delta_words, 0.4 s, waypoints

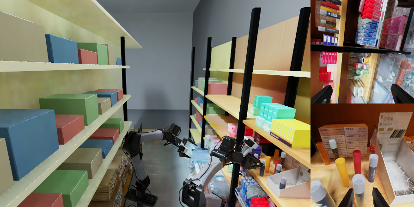R 548 492 797, 97 17 -15, -15 0 -99, 31. L 252 559 1046, 86 43 -28, -48 87 -14, 92. Camera 574, 0 21 98, 100 0 0

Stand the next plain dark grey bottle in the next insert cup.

R right 14 up 1 away 5 ccw 1 close 1 L right 0
